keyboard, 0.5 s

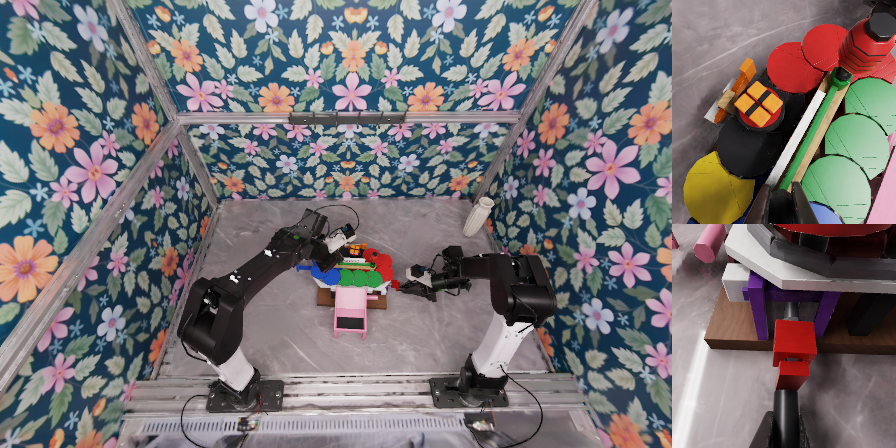R 238 857 422, -84 53 6, 7 -1 100, 15. L 10 726 463, 57 77 29, 45 1 -90, 14. Camera 883, 0 77 64, 100 0 0

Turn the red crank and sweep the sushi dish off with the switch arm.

R> f1 s1 k1 j1 x7 L> d4 f1 s31 q1 x7
